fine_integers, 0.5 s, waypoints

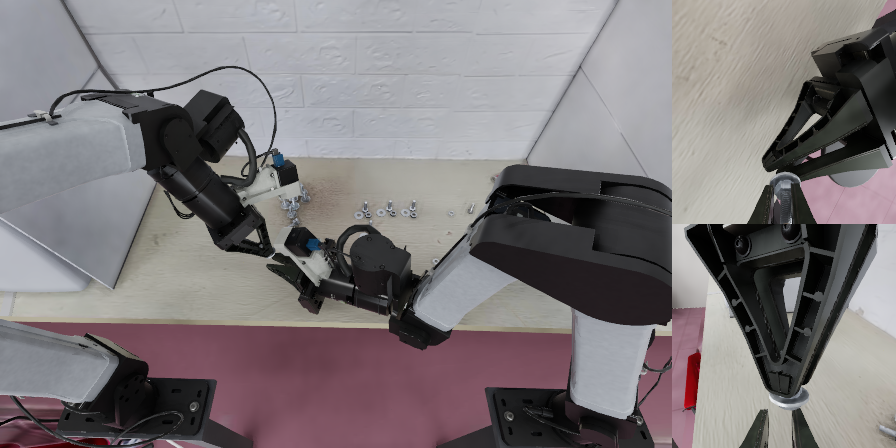R 197 120 84, 35 93 -15, 94 -34 11, 16. L 203 135 120, -8 -46 -88, -79 -51 34, 12. Camera -85 12 569, 60 3 -80, 3 -100 -1
19745,12024,8365,-15549,-12075,-14488,1617,20271,13487,11959,23847,-12030,1937,1197

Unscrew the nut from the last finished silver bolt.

19719,11972,8348,-15538,-12081,-14479,1624,20000,13592,10830,24085,-11837,1358,0
